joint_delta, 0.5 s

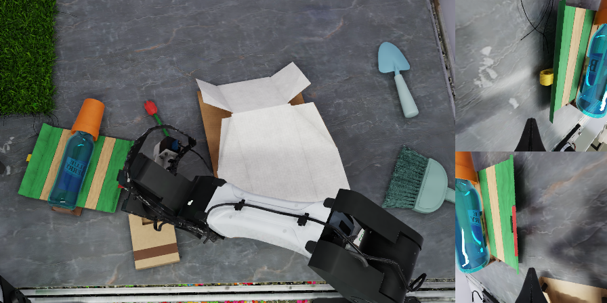R joints 62 111 68 -11 -1 77, 217 122 38, 25 54 -81, -15 -80 -58, 0. L joints 31 117 80 -78 25 48, 278 385 40, -10 -56 -82, -17 -80 57, 0. Camera 0 -2 850, 36 -6 -93, -2 -100 5

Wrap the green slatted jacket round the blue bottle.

R504554512565509508500 L475533427537567503500
